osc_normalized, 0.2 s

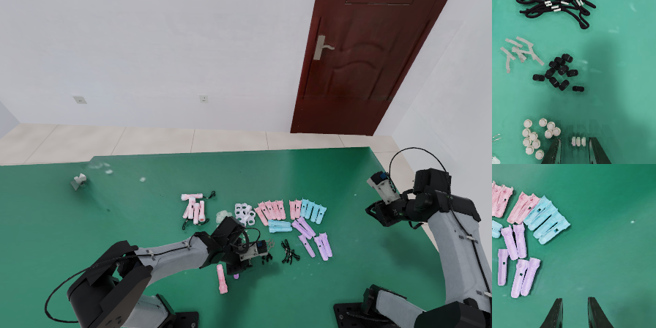R 254 -351 196, 52 19 -83, 35 -94 0, 23. L 169 50 27, 4 -55 -84, -100 -10 1, 26. Camera -93 70 807, 68 -3 -73, -5 -100 0

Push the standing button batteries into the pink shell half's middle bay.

[0.000, -0.002, 0.009, -0.001, -0.009, -0.002, 0.48, 0.004, -0.004, -0.013, 0.000, 0.000, 0.000, 0.45]
